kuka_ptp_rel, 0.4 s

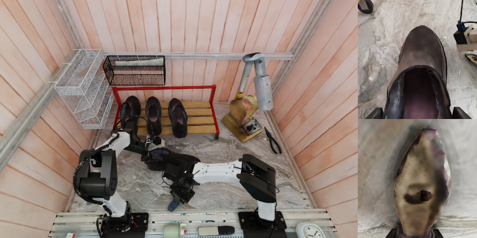R joints 69 114 73 -42 -16 111, 89 70 15, -23 22 -95, -66 -75 -1, 33. L joints -2 96 58 -51 56 86, 276 154 117, -1 -83 -55, -100 0 2, 67. Camera -120 78 871, 64 -2 -77, -1 -100 1

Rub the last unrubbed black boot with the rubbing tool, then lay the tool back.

R: PTP_REL {A1 0.83, A2 -5.14, A3 2.95, A4 -11.07, A5 2.87, A6 0.14}
R: GRIP(0.0)
L: PTP_REL {A1 -0.70, A2 -4.11, A3 2.42, A4 -3.67, A5 5.48, A6 -1.09}
L: GRIP(26.2)
